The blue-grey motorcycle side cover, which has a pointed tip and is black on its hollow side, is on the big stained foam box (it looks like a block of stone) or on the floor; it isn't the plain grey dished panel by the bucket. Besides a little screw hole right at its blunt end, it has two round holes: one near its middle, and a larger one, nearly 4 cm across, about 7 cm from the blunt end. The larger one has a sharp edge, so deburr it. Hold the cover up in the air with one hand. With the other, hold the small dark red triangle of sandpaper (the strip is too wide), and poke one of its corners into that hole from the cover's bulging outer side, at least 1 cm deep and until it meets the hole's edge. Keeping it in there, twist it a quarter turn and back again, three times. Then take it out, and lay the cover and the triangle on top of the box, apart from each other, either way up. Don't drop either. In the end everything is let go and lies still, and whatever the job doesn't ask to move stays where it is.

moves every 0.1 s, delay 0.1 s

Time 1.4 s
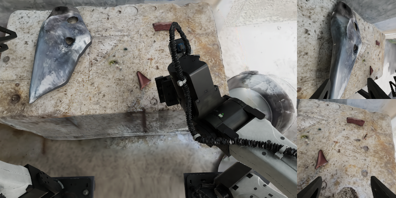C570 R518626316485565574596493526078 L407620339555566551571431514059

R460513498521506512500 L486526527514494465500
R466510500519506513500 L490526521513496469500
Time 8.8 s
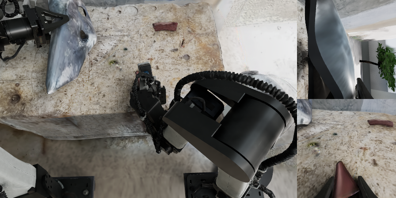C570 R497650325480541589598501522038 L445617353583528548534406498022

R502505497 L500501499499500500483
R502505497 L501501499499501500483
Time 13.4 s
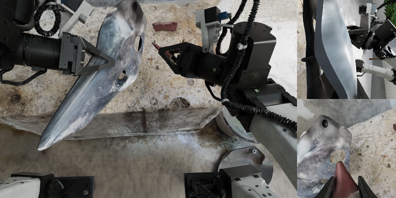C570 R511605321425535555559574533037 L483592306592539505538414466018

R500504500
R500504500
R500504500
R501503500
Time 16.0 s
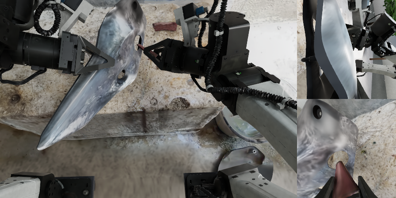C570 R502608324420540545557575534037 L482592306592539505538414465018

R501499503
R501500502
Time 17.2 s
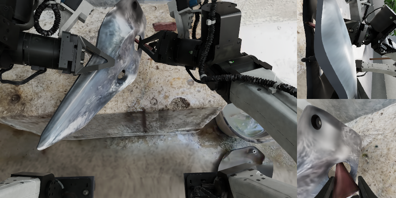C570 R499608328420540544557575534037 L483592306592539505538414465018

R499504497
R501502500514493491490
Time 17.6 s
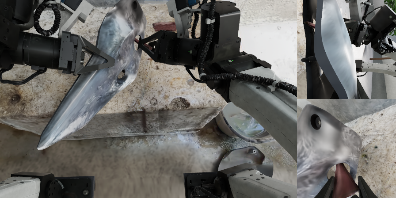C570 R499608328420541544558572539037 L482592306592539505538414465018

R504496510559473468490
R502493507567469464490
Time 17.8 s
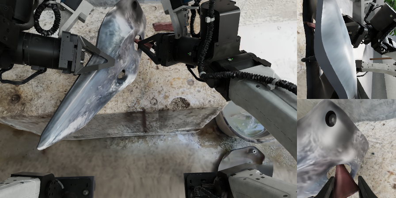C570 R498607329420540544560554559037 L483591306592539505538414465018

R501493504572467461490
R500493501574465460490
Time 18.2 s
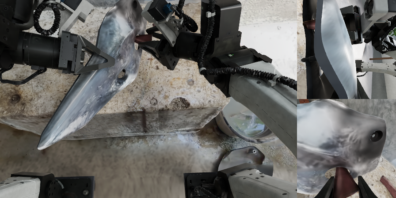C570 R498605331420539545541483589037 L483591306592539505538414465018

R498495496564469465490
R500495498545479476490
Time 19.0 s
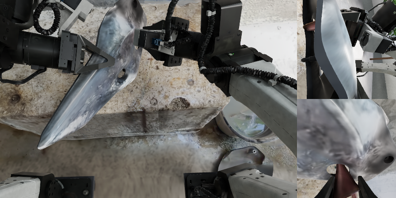C570 R498604331420539545519445581037 L483591306592539505538415464018

R503515491426533537490
R502516488424534538490
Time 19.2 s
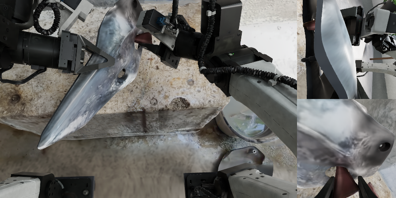C570 R498604331420539545538476589037 L483591306592539505538415464018

R502517486423534538490
R502516485427532535490
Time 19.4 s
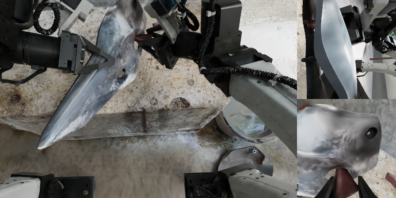C570 R498605331420539545553515583037 L483591306592539505538415465018

R502512487433530533490
R502511488453521523490
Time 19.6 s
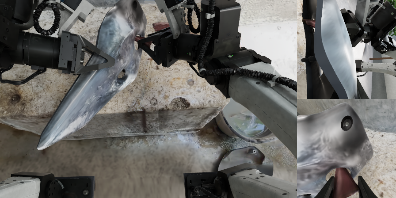C570 R498606330420540545560549563037 L483591306592539505538414465018

R502511488470512513490
R502510488483506506490
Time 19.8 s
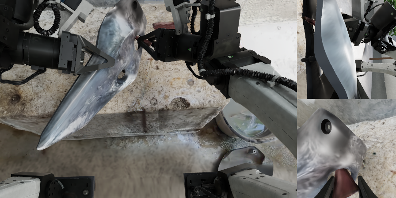C570 R498606330420540545558568545037 L483591306592539505538414465018

R502510488489503503490
R503510489492502501490
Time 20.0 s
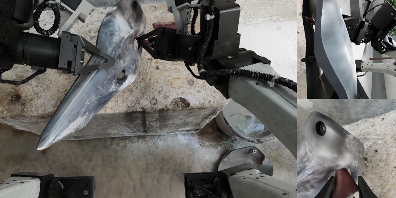C570 R498607330420539544557573539037 L483591306592539505538414465018

R503510489494501500490
R502509490496500499490
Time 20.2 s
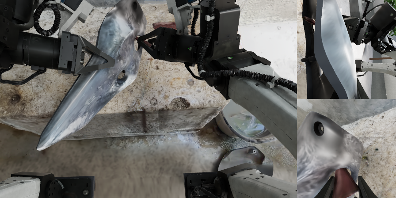C570 R498607329420540544556574536037 L483591306592539505538414466018

R502507493497500499490
R501505495
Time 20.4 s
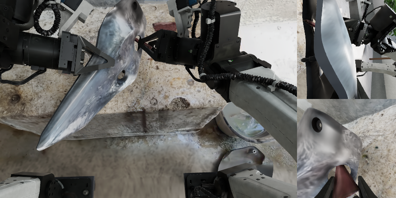C570 R499608328420540544556575535037 L483591306592539505538414466018

R500504496
R500503497
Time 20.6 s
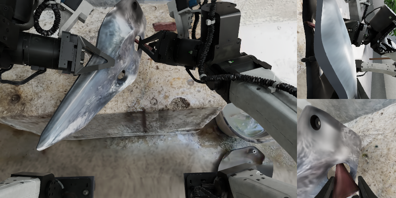C570 R499608328420540544557575534037 L483591306592539505538414466018

R500503498
R500502499
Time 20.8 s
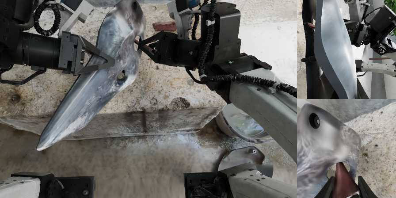C570 R499608327420541544557575534037 L483591306592539505538414466018

hold
hold
hold
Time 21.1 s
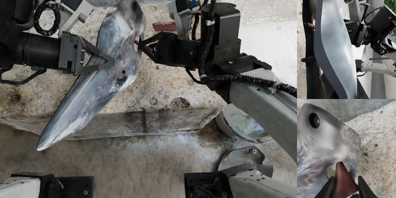C570 R499608327420541543557575533037 L483591306592539504538414466018

R501499504515493492490
R503498508530486484490
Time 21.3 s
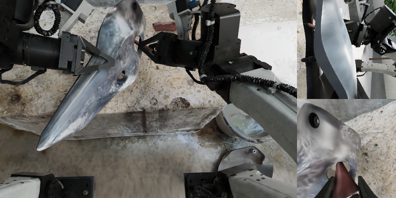C570 R499609327420541543557575534037 L483591306592539504538414466018

R503495512548478475490
R504492516561473469490
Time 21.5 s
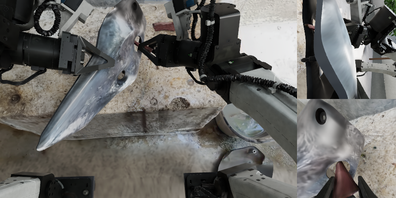C570 R499609327420542543559565548037 L483592306592539504538414466018

R501487515569469465490
R499484515574466463490
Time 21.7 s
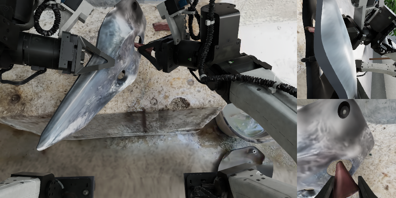C570 R499609327420542543559541570037 L483591306592539505538414466018

R498482514577465462490
R497482512578465462490
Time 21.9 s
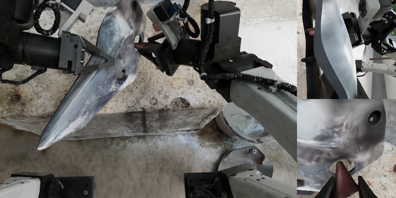C570 R499608328420542543549505587037 L483591306592539505538414465018

R497485510573467465490
R497487509568470467490
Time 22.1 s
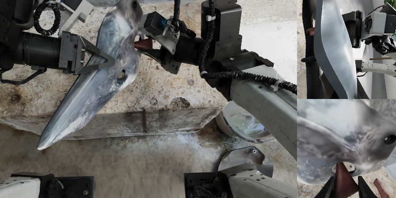C570 R499606328420541543531467589037 L483591306592539505538414465018

R499489509549479477490
R500491510531487486490
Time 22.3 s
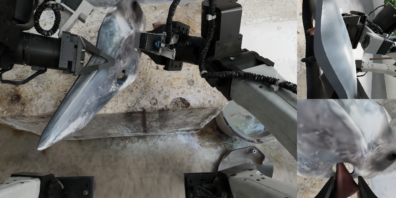C570 R499606329420541543511439578037 L483592306592539505538414465018

R502495510502501501490
R503497511479512512490
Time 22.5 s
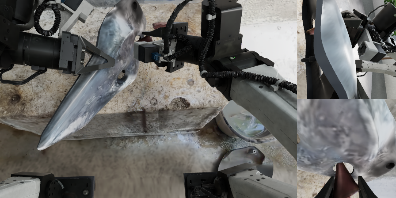C570 R498605329420541543502429570037 L483592306592539505538414465018

R504501510457522524490
R504504509442529531490
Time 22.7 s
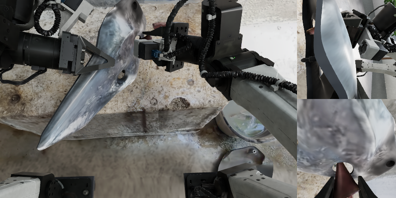C570 R499606329420541544509436576037 L483592306592539505538414465018

R502507504433533536490
R502509501429534538490
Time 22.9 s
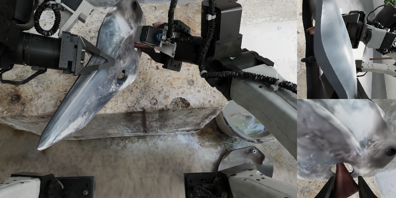C570 R499606329420541544527460588037 L483592306592539505538414465018

R501508498427535539490
R499505497427535539490
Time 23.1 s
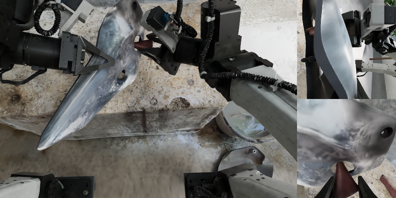C570 R499608328420542543546497589037 L483592306592539505538414466018

R498501498433533537490
R499500499438531534490
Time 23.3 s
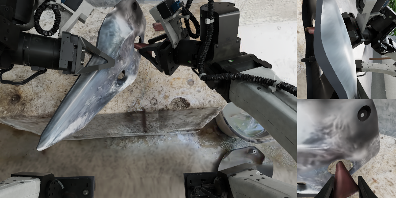C570 R499609327420543543558535574037 L483592306592539505538414466018

R500499501457522524490
R500498503474514515490
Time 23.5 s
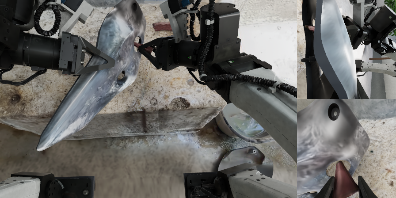C570 R499609327420543543560562551037 L483592306592539504538414466018

R501497506502500501490
R502496509523490490490
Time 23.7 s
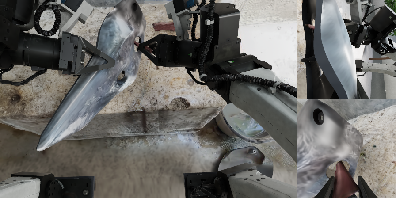C570 R499609327420543543559571539037 L482592306592539504538414466018

R503493513545480478490
R503490516559473471490
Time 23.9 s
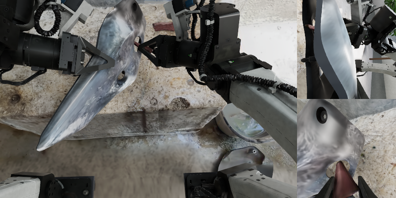C570 R499609327420543543560564548037 L482592306592539504538414466018

R500486515569468466490
R499482515574466464490
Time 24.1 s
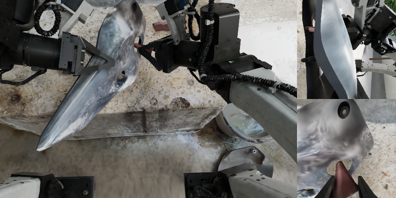C570 R499609327420543542559540570037 L482592306592539505538414466018

R497481514578465463490
R496480512579464463490
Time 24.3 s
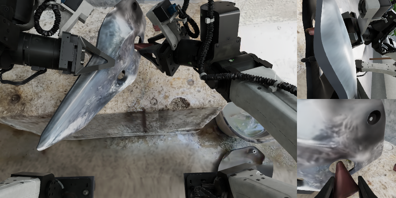C570 R499608328420543543549505587037 L483592306592539505538414466018

R496483510574466465490
R498485510569469468490
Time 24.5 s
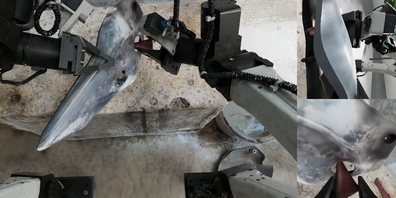C570 R499607328420542543531467589037 L483592306592539505538414466018

R499488510549479478490
R500490509531487487490
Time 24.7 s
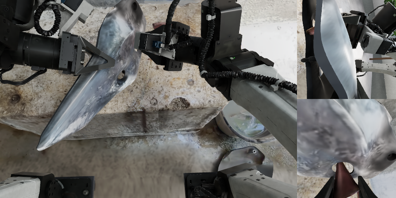C570 R499606329420541543511439578037 L483592306592539505538414466018

R501493510502501501490
R503496510480511513490
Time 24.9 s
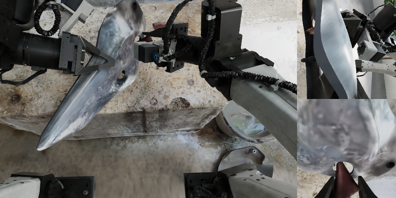C570 R499606329420541544502429570037 L483592306592539505538414466018

R504500510458522524490
R504503509443529532490
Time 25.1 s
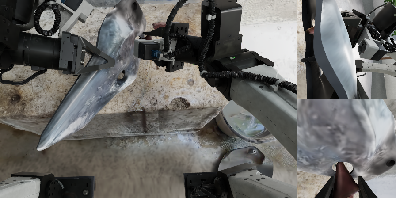C570 R499606329420541544509436576037 L483592306592539505538414466018

R502506504433532536490
R501508500429534538490
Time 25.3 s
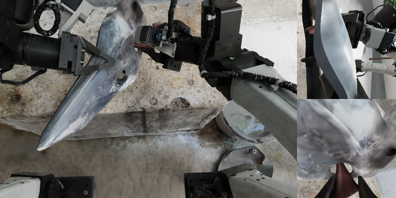C570 R499606329420541544528460587037 L483591306592538504538414466018

R500509498426535539490
R499508496426535539490
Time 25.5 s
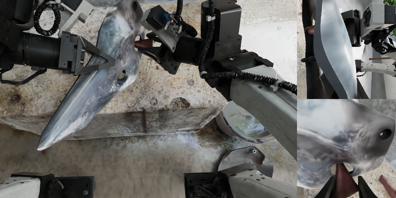C570 R499607328420542543546497588037 L483591306592538504538414466018

R499503498432533537490
R500502498437531534490
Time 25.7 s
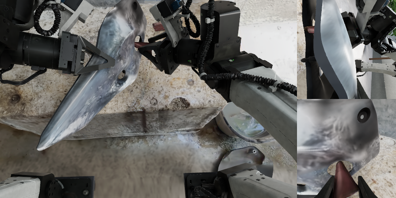C570 R499608328420542543558534574037 L483591306592539505538414466018

R499501499456521524490
R499500499473513515490
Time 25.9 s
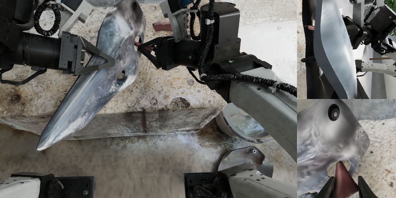C570 R499609327420542543560561551037 L483592306592539505538414466018

R499500500486507509490
R499500500493503505490
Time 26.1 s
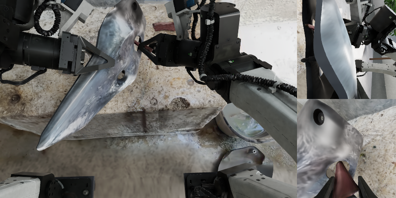C570 R499609327420542543559571538037 L483592306592539505538414466018

R499500500496501503490
hold
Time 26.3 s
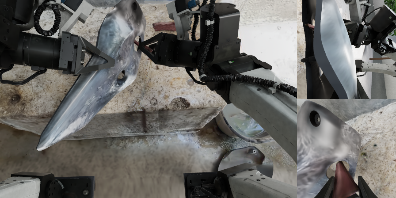C570 R499609327420542543558574535037 L483592306592539505538414466018

hold
hold
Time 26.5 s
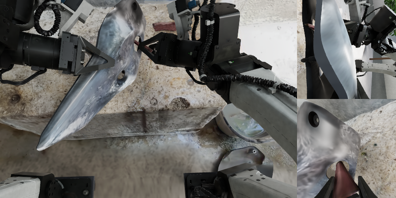C570 R499609327420542543558575533037 L483592306592539505538414466018

hold
R501498498501500501490
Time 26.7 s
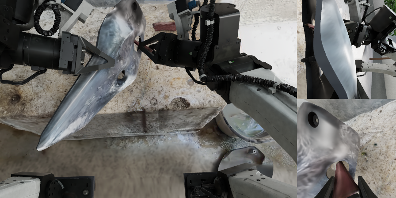C570 R499609327420542543557575533037 L483592306592539505538414466018

R503497495502500501490
R509497493503501501490
R514495491503503501490
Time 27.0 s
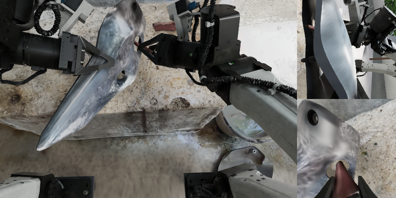C570 R499609326420542543557575533037 L482592306592539505538414466018

R520492490505505501490
R525489491506506501490
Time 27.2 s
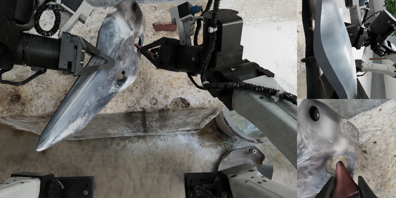C570 R501610324420541544557575533037 L483592306592539504538414466018

R529495500510506497490 L497502509499498499490
R531501510514504493490 L494505517497496499490
